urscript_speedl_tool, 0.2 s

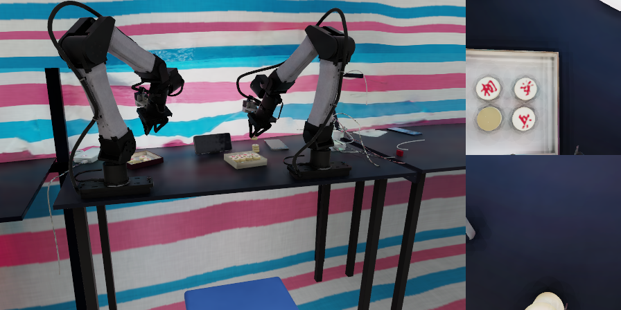R 84 307 1296, -31 85 42, 80 0 60, 24. L -281 260 1150, -30 83 46, 74 -11 67, 31. Camera 377, 0 29 96, 100 0 0

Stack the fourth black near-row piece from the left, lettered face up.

speedl(in_tool([-0.008, 0.009, 0.027, 0.00, -0.02, 0.03]), a=5) # right
rq_move(203) # right
speedl(in_tool([0.000, 0.000, 0.000, 0.00, 0.00, 0.00]), a=5) # left
rq_move(170) # left
